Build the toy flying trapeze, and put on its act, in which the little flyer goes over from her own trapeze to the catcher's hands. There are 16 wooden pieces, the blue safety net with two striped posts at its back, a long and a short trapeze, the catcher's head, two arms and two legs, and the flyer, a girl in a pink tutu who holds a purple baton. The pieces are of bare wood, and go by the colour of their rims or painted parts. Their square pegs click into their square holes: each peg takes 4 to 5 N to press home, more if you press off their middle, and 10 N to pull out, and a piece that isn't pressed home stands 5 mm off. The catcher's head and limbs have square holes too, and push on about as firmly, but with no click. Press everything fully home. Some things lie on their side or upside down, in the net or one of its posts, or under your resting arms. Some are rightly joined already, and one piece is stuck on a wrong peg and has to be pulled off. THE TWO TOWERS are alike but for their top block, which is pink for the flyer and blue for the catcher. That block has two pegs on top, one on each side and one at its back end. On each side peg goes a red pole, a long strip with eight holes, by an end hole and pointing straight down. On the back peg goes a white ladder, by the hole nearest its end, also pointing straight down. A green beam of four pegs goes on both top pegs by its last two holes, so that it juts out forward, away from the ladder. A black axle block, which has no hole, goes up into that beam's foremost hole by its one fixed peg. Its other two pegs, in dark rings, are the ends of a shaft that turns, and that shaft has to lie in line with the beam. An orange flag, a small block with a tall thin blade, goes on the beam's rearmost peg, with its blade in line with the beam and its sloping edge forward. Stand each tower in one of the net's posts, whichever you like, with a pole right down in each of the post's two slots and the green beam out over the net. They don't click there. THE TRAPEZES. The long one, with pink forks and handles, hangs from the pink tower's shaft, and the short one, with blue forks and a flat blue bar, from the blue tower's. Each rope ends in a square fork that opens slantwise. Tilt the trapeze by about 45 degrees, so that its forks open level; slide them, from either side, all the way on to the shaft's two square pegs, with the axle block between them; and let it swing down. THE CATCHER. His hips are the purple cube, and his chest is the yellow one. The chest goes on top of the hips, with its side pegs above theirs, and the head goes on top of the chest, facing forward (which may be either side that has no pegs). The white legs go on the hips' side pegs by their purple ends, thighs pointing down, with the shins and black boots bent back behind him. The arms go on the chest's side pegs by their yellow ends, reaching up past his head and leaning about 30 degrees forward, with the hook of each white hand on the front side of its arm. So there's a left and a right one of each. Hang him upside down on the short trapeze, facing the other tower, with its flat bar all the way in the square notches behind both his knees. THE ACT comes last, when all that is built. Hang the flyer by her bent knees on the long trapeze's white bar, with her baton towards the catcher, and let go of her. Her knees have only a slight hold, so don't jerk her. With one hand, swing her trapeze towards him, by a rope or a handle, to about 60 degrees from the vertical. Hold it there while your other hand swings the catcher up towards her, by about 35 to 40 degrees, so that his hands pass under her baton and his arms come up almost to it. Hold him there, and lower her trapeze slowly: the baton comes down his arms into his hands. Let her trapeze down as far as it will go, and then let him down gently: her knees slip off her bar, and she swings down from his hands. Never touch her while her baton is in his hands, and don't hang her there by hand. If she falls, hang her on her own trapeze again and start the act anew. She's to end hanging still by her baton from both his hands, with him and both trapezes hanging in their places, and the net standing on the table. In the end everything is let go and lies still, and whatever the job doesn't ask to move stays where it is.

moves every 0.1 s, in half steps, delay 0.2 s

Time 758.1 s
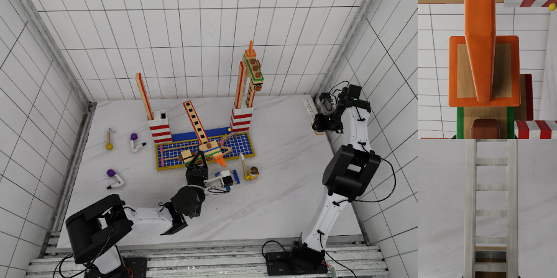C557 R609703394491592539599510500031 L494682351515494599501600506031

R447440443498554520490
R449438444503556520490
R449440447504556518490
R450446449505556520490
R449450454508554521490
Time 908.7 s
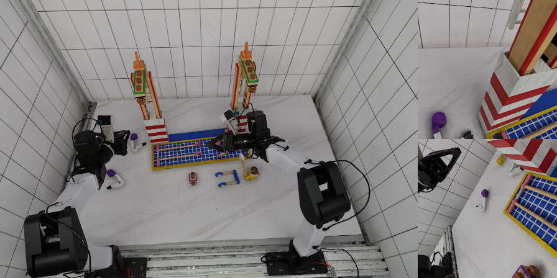C557 R505689365407535515537577552053 L423690380536539585593476472012

R574504483494526475500 L512534474473532486500
R575510492493528474500 L512534474472534484500
R579512499493532474500 L515532474471538480500
R567514502494528478500 L513524478477532481500
R571510508498530478500 L513526483476534477492
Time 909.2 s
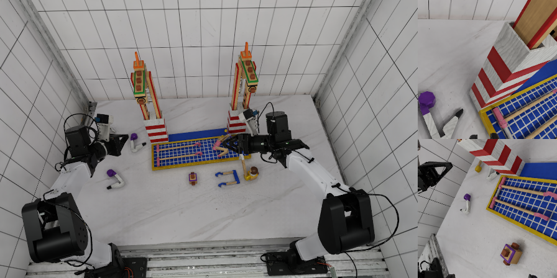C557 R520682363417545533556570545053 L422696380552548571585464462007

R574510518501532478500 L516528483475538475492
R562514516498528482500 L514520489481532476500
R560526533502528480500 L515532498480536475500
R556538550505530478500 L519542505480540470500
R543540544503524482500 L518532506484534474500
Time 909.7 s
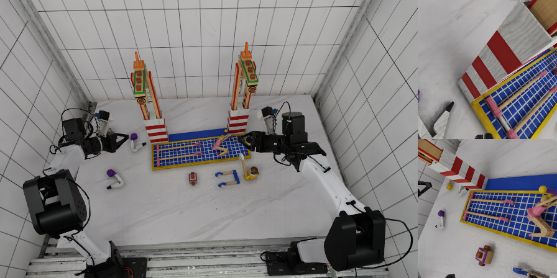C557 R532680366428550549569562537053 L422702382566550556575452454000

R521544546503516486500 L524542502486530478500
R497548544501508490500 L531540497489528478500
R486554546499506491500 L531536516493526481500
R484552535499504494500 L530534510493522481500
R485542526 L539526499492520484500
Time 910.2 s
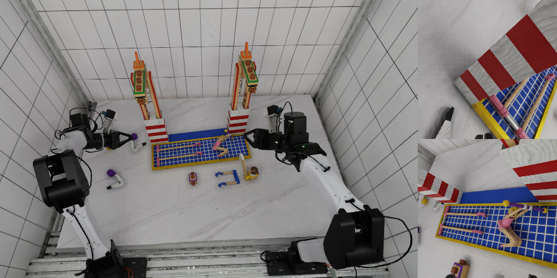C557 R536685373438554557577555531053 L422712390578547541562444446000

R487530522 L543514497493516485500
R488528519 L539506499496514486500
R487528517 L537506499494510487500
R489530513 L530506496494508487500
R488530512495500499500 L527504495493508488500
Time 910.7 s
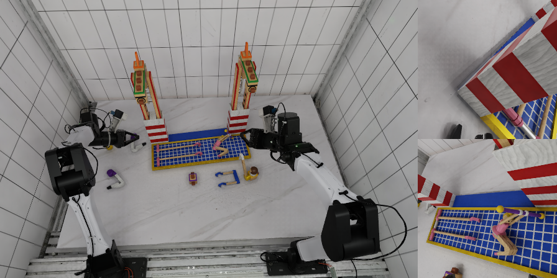C557 R534687375440554559578554531053 L427718394582546533556442441000

R490530511495500499500 L520498495495506489500
R492528510493500500500 L523494495495506489500
R494528509493500500500 L525494492493504488500
R493528507493500500500 L529494494493504488500
R494528509495500499500 L527494495493504488500
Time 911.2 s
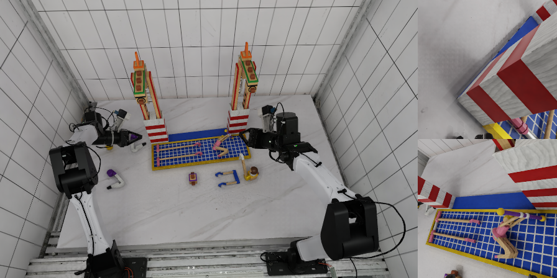C557 R533688376440554559578554531053 L429720395583546532555442440000

R494528509495500499500 L522496494493504488500
R493528507495500499500 L515496491493502488500
R494528506493498497500 L513494490493502488500
R494528506493498497500 L513494487493502488500
R494528506493498497500 L513494487493502488500
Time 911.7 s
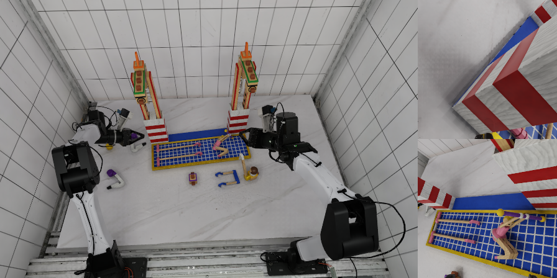C557 R533688376440553559578554531053 L430720396583546531554442439000

R494528506493498497500 L513494487493502488500
R494528506493498497500 L513494487491502489500
R494528506493498497500 L514494484491502489500
R493522504 L512494485491502489500
R495510503 L514494484491502489500
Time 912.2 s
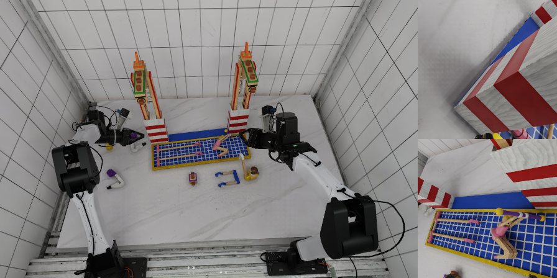C557 R533691376440555558579554530053 L430720396583546531555443439000

L512496485491502489500
L514494484491502489500
L514494484491502489500
L514496484490502487500
L512494485491502489500
L514494484491502489500
L514494484491502489500
R499496503 L514496484491502489500
R499496503 L514496484491502489500
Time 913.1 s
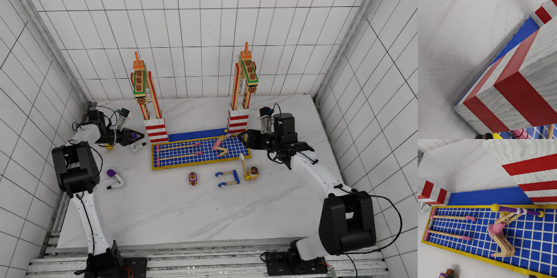C557 R533692376440556557579554530053 L430720396583546531554443439000

R499496503 L514494484491502489500
R499494503 L520496476484502482500
R499494503 L526498465479502478500
R501494502 L530500461475502475500
R500496500 L528502462476504477500
R500496500 L525496468481504481500
R500496500 L519494474483502484500
R500496500 L515494482488502488500
R500496500 L511494487492502491500
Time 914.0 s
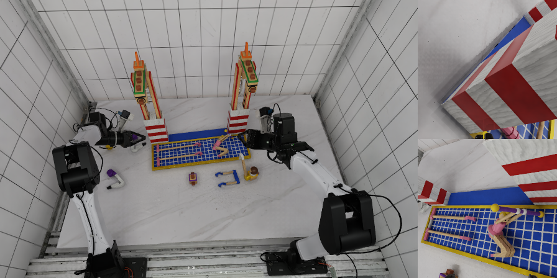C557 R533692376440556557579554530053 L432720394585543529551437442000

R500496500 L507494493496502493500
R500496500 L503492498500502496500
R500496500 L501492502502502499500
R500496500 L500494500
R500496500 L502498496
R500496500 L505502492
R500496500 L505506490495502496500
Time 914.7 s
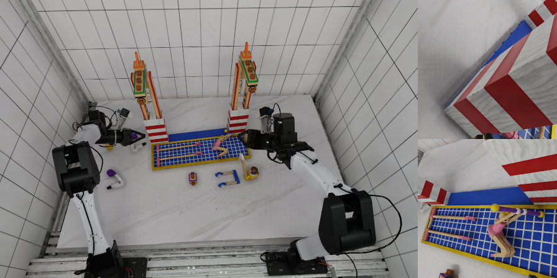C557 R533692376440556557579554530053 L432718396585543530552440440000

R500496500 L504506488495502496500
L504506488495502496500
L506506487493502497500
L506506487492502495500
L506506487492502495500
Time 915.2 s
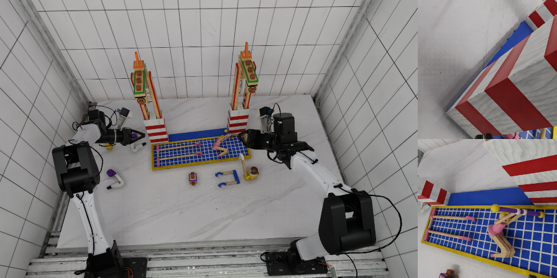C557 R533692377440556557579554530053 L431719396585543531552440439000

L506506487492502495500
L506506487492502495500
L506506487492502495500
L504504488494500494500
L504502491495500496500
L505500492
L505500492
L505500492
L505500492
L503500493
L503500493
L503500493
L505500492
L505500492
L503500493
L503498493
L503498493
L506498494
L509498495
L513498494
L517498497
L520494497
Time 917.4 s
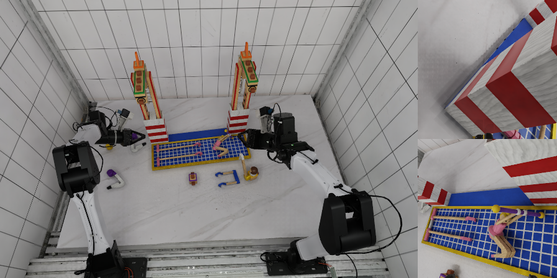C557 R533691376440556557579554530053 L432720395585543530552439440000

L520490502
L517488501
L514486501
L518486498501500497500
L521482499502502496500
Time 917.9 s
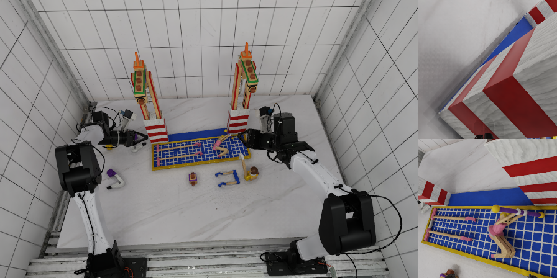C557 R533691376440556557579554530053 L435721395586543529551437441000

L525476499502502496500
L528474499503504493500
L528474499504504495500
L529474498504504495500
L532474499504504495500
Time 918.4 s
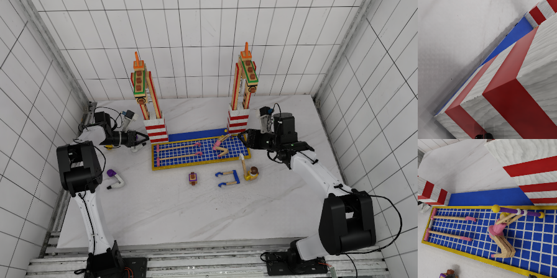C557 R533691376440556557579554530053 L436722395586543528551437442000

L535474500504504495500
L537472499504504495500
L538470498504506495500
L543470497505506497500
L545470496507506496500
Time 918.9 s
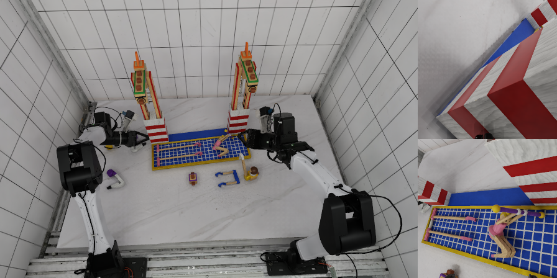C557 R533691376440556557579554530053 L436722396585543529552436443000

L543470497507508496500
L543470497507508496500
L538470498506508499500
L534472498506506499500
L531474500504506500500
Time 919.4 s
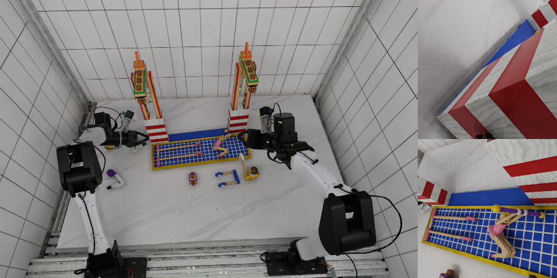C557 R533691376440556557579554530053 L436722396585543530552436444000

L526474500505504501500
L526474500505504501500
L526474500505504501500
L526474500505504501500
L526474500505504501500
L526476500507504500500
L523476500506506499500
L523476500507506496500
L523476500506506494500
L523476500506508494500
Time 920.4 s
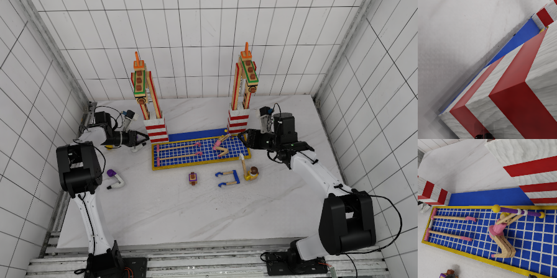C557 R533691376440556557579554530053 L436722396583546531555437444000

L523476500506508494500
L523476500506508494500
L523476500506508494500
L523476500506508494500
L523476500507506493500
L521478499507506493500
L521478499506506491500
L520478497505506492500
L520478497505506492500
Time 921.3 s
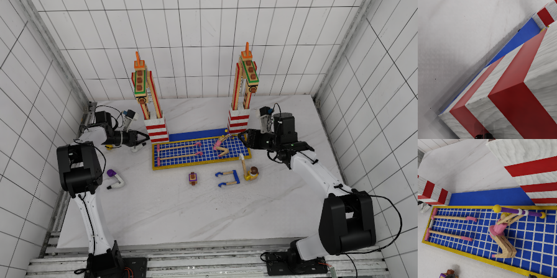C557 R533691376440556557579554530053 L436722396583546531555438444000

L520478497505506492500
L520478497505506492500
L520478497505506492500
L520478497505506492500
L520478497505506492500
L520478497505506492500
L520478497505506492500
L527476495505508490500
L535472495505510490500
L540472492506512487500
L544470492505512485500
L545468489505512485500
L545468489504514484500
L541470487502512485500
L538470486501512483500
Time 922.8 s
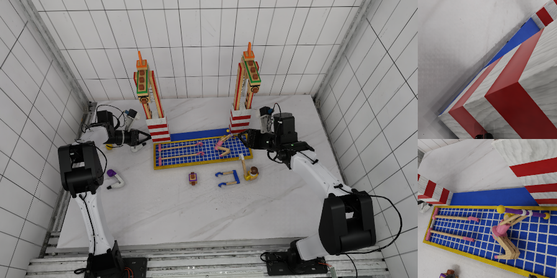C557 R533691376440556557579554530053 L438722397584546530554439442000

L534470486501510483500
L534470486501510483500
L534472486501510483500
L534472486501510483500
L523474488501508486500
L513478490500506488500
L505482492499504491500
L496484493500502493500
L489480493500502493500
L483476492500502493500
L478474490500502493500
L473474491500500493500
